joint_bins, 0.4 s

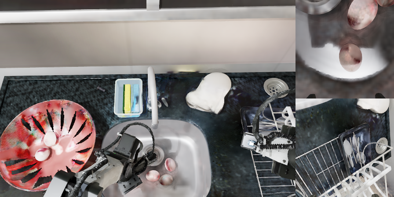R joints -14 77 98 -83 -5 -87, 276 -283 312, 47 -3 -88, 85 -26 46, 56. L joints -23 113 55 -25 4 36, 302 89 -46, 8 -11 -99, -86 -51 -2, 61. Camera 77 19 912, 49 0 -87, -2 -100 -1

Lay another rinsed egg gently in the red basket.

128 128 128 128 128 128 152 128 129 128 127 129 129 168
